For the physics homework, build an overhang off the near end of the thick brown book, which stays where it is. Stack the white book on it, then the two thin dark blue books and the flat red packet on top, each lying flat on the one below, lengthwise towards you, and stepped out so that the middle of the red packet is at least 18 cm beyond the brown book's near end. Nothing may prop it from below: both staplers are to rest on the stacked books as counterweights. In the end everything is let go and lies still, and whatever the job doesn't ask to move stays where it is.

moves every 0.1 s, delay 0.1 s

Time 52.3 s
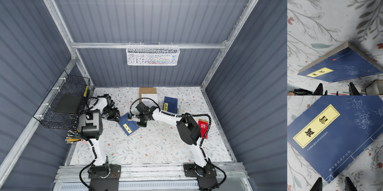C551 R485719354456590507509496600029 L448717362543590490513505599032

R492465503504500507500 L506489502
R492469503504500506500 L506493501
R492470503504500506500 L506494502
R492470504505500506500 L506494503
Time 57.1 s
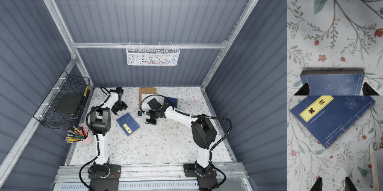C551 R502709355452587509509495599029 L449719380502600501577498563074

R502486500503499502500 L495514502499501504500
R502488500 L496512501499501503500
R501493500 L497509501
L498505499
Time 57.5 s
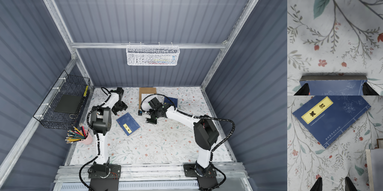C551 R502706355450586511509493599029 L448722381499600501578500563074

R501503499 L499503498
R501503499 L500502498
R501502499
hold
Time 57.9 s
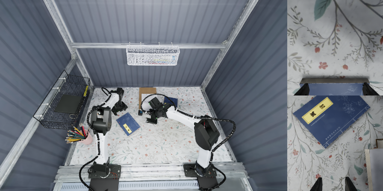C551 R502706355450586511508492599029 L448723381498600500578501562074

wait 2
L499507497
L498514496498499500500
L498519496
L499519500
L500516501
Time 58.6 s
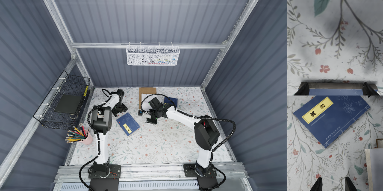C551 R502706354450586511508492599029 L448727379498600498578503562074

L501512501
L505505497
L510502493501500499500
L514500489501499498500
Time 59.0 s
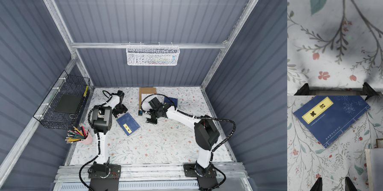C551 R502706354450586511508492599029 L448730379498600498578503562074

L518498485
L523498479500499497500
L525498475499499497500
L527498470498498497500
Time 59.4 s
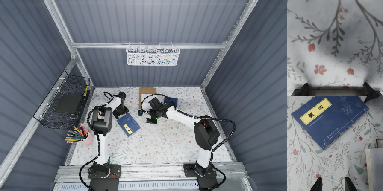C551 R502706354450586511508492599029 L451730377497600502578501562074

L526498469498498496500
L500500500500500500500
L500500500
L498499506
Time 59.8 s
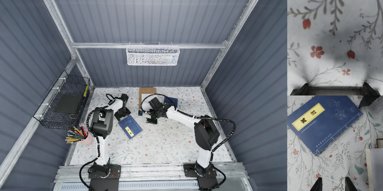C551 R502706354450586511508493599029 L454730373496600502579502562074

L498500503
L498500503
L498500504
L499497501500500498500
L499495498499499496500
L507495491500499495500
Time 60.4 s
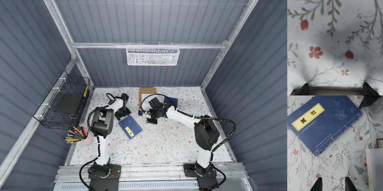C551 R502706354450586511508493599029 L454730373496600501579502561074

L513495485500498495500
L513495485500498496500
L515494481499498496500
L516494480498499496500
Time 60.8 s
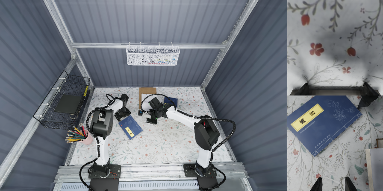C551 R502706354450586511508493599029 L455730372497600503579500562074

L516494480498499496500
L515494481498499497500
L513494483499499497500
L513494483499499497500
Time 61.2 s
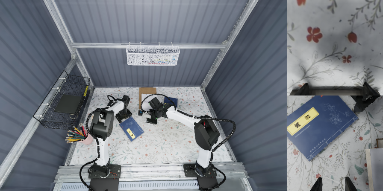C551 R502706354450586511508493599029 L458730369498600502579500562074

L512494483499499497500
L511494486498499497500
L511493486499499497500
L511493486500500498500
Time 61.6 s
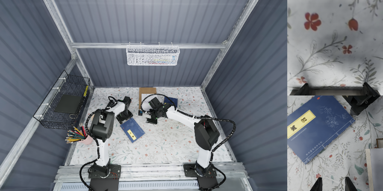C551 R502706354450586511508493599029 L460730366497600503579500562074

L509493487
L508493489
L506493492
L505493492500499497500
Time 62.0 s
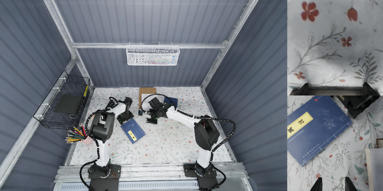C551 R502706354450586511508493599029 L461730365497600503579500561074

L505493492500499497500
L504493494
L504493498
L502495500
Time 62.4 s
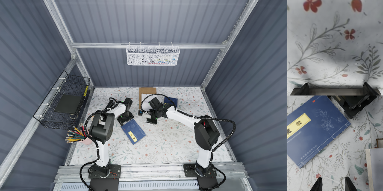C551 R502706354450586511508493599029 L462729363498600502579500561074

L501496501
L500497501
L500498502
L499499502
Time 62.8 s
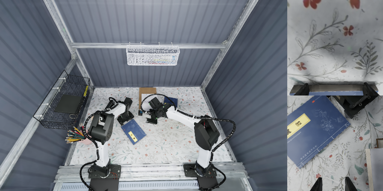C551 R502706354450586511508493599029 L462728363500600502579499562074

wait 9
L496499504499500501500
L493499507498500502500
L493487509
L491478510
R499506494499500498533 L490483501496493499487
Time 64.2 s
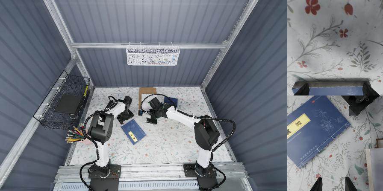C551 R502706354450586511508493599029 L462725365500600503578498562074

R499512488498501496533 L489492491493486496487
R499517482497501495518 L489497483491481492493
R499519481497502494500 L491496481491477490500
R497518481498502494500 L493495480492476488500
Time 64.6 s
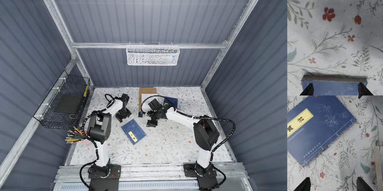C551 R503710351453588508508496600061 L458721364503600499570498571062

R497516483499503495500 L495496478492475488500
R498517484499503495500 L496497478491475487500
R498517484499504495500 L496498478491475487500
R497516485500503496500 L496499480491475487500
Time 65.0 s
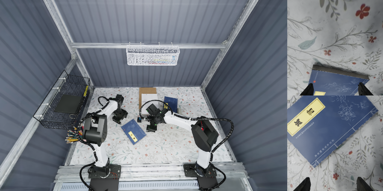C551 R503716344458591504509500600061 L455719359514599496551496586062

R496515486500503496500 L497500480492476487500
R496511491501503497500 L500500486494482490500
R496509494501503497500 L501502489495485491500
R497509495501503497500 L502504492496486491500
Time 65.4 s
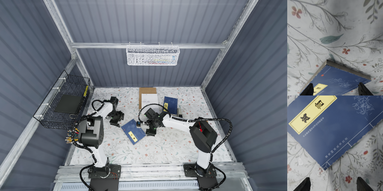C551 R503720338462592503510501600061 L453719354525597494531498595062

R498510494501503497500 L501506491495487492500
R499510495501502497500 L501505493496490493500
R499509497501502498500 L502505497498492494500
R498507499501501498500 L503507497498494495500
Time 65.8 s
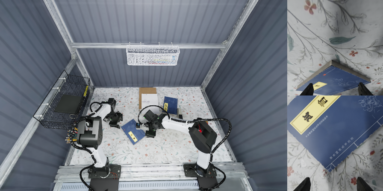C551 R503722336464593503511502599061 L452720352530595494520500598062

R498507498 L502509497498494495500
R498507497500501497500 L502510497498494496500
R498507497 L502509497498495496500
R499507498 L502507498498496497500
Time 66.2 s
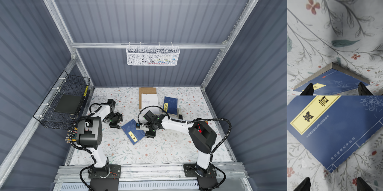C551 R502722336464593503512502599061 L452722352533594495516500599062

R499506500 L502505499498497497500
R499505500 L502504498498498497500
R499505500 L501504497498498497500
R499504500 L501504497498499497500
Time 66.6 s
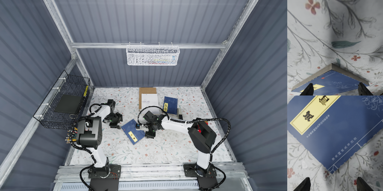C551 R502723335465594502512502599061 L452722352533594495514500599062

R499503500 L501504497498499498500
L502504497
R499499502 L501504498
R498498502 L501503498
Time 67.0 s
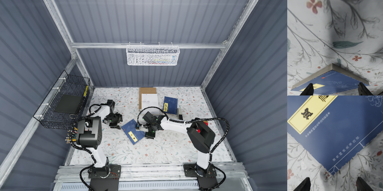C551 R502724335467594503512502599061 L452722352535593495513500599062

R498498501 L500502499
R498498501 L500502499
R499498501 L500502499
L500502499
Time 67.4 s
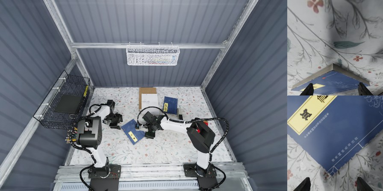C551 R502724335466594503513501599061 L453722352536593495513500599062

hold
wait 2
R500502499 L499503500
R500504499 L497506499
R500505499501500501500 L496508499
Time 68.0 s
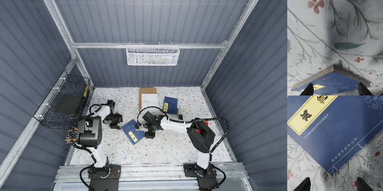C551 R502724335466594503513501599061 L453723351536593494513501599062

R500507498 L494508499
R501509498 L494508501
R502510497 L494506502
R503511497 L496506502
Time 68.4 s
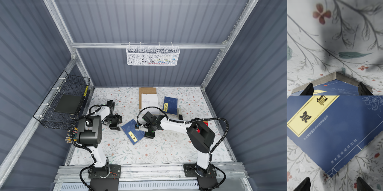C551 R502724336466594504512500599061 L451726351536593493512502599062

R503513497 L497505502
R503515497 L498506501
R503516497499500499500 L498506501
R503514497 L498505501
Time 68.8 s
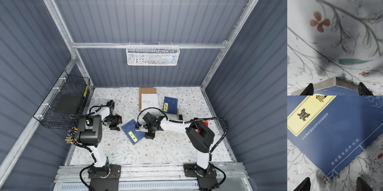C551 R502726335466594504512500599061 L451728351536593494512502599062

R503514497 L498506502
R503514497 L498507502
R503514497 L498508501
R503515497 L498508501
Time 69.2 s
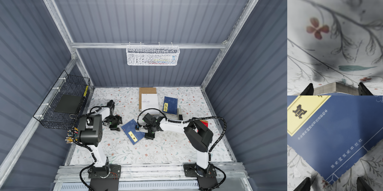C551 R502729335466594504513501599061 L451729351536593494512502599062

R500500500 L500500500500500500500
R500500500
hold
hold
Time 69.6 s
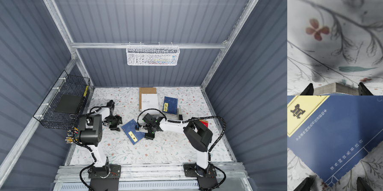C551 R502729336466594504513501599061 L451729351537593494512502599062

hold
hold
R502504497500500499488 L500502498500501501488
R503506494500500499488 L502504496500502502488
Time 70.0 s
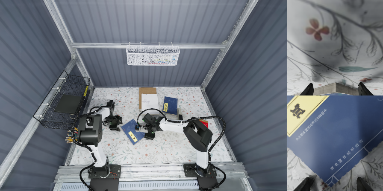C551 R502729336466594503513501599059 L451729351537593494512502599060

R499505495500500500488 L505504494499502501488
R495504498501500501494 L508504491498502500494
R494504499501500502495 L509505487496502499494
R493505501 L511506483494502499500
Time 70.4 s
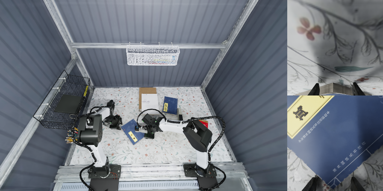C551 R501729335466594504512500599045 L452729352537593495512500599045

R488503503502500504500 L514506479492502497500
R484500505503499506500 L517506476491503496500
R486499505503499506492 L514505476491502496492
R488498505503499506492 L510505478491502496492
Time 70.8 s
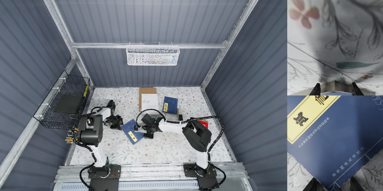C551 R499729335464593505512500599043 L454729351538592495513500599042

R488496506504499507486 L509504478491502497487
R487494507504499508487 L509503479491502496487
R482489509506499510489 L510501480492502495489
R477484512507498513494 L514499480492502494494
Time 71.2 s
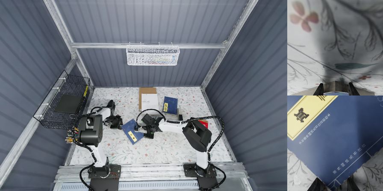C551 R500729335465594504512500599034 L453729351538593495513500599034

R474480513507498514495 L516496482493502493494
R471475514508498516495 L517494483493502492494
R470468514509498517505 L517487483494502492504
R470461514509498517500 L517481484494502492500
R470454514509498517500 L517475483494502492500
R470447514509498517500 L517469482494502492500
R470441514509498517500 L517461484495502491500
R469436515509498517500 L517456487496502491500
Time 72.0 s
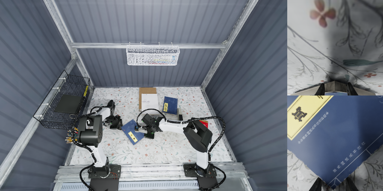C551 R501728334467594503512501599031 L453728349537592493512503599031

R467435516511498519500 L517457490498502491500
R465437518512498520500 L517460493499502491500
R465446518511498520500 L518468493499502491500
R465452518511498520500 L518475493499502491500
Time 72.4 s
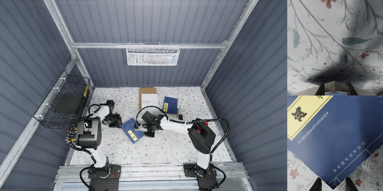C551 R501721334466594503512501599031 L453720350537592493513503599031

R465456517511498520500 L518479492499502491500
R465457517511498520500 L518480492499502491500
R466457517511498520500 L518480492499502491500
R465457517511498520500 L518480492499502491500
R465457517511498520500 L518480492499502491500
R465457517511498520500 L518480492499502491500
R467451518511498520500 L520473490498502490500
R468445518511497520500 L522467487496502490500
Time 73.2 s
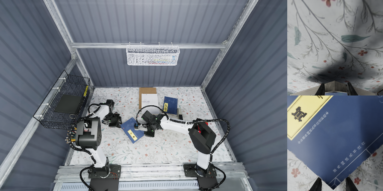C551 R501720334466594503512501599031 L453720350537592492513503599031

R475438524511495520500 L530464491493501490500
R481434529511494520500 L537465496491500490500
R489440536510492519500 L545468505492499490500
R493448539510491518500 L550474511492498490500
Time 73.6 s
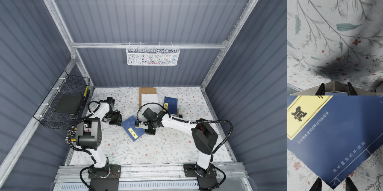C551 R503714337466594503512501599030 L455713352537593492512504599031

R488455534509491518500 L545481507492499490500
R489464536509491517500 L546482508493499490500
R490473537508491516500 L548482510494499490500
R487477533508491516500 L545483507495500489500
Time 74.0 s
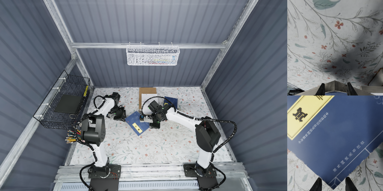C551 R511709346466594502510501599030 L462711360536593492510505599030

R490480536507491516500 L548484510496500489500
R493479537507491516500 L551483511496501490500
R489478533507492516500 L548482509496501489500
R492478534507492515500 L551482511497502490500
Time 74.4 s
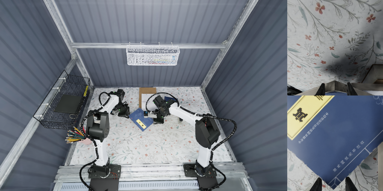C551 R518709354466594501508502600030 L469711367536593492508506600030

R491479532507491515500 L550483508496502490500
R489480530507491515500 L548484507496502490500
R488481528507491515500 L548485505497503490500
R485481524506491515500 L545485501496503490500
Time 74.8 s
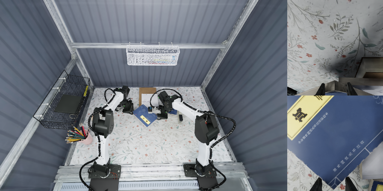C551 R525708362466594501507502600030 L476710374536593493506505600030

R483481523506492515500 L543484501497503490500
R482481521507492515500 L542484499497504490500
R478482515506492515500 L538485494497504490500
R476481514506493515500 L537485493498505490500
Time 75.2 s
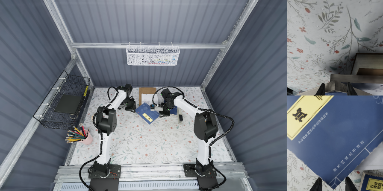C551 R529708367466594500506502600030 L480710379536593493505506600030

R474482514507493516500 L536485493498505490500
R475482515507494516500 L537485496499506490500
R475482516507495516500 L538485497500506490500
R474482518507495516500 L537485497500506490500
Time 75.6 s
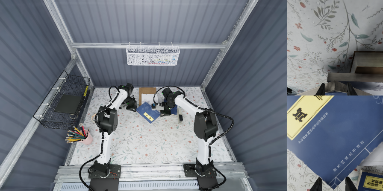C551 R531708369466594500505502600030 L482710380536593493505506600030

R473481517507495516500 L536485496500506490500
R472481514507495516500 L535485494500506490500
R471481511506495516500 L534485491500506490500
R470482509506495515500 L534485489499506490500
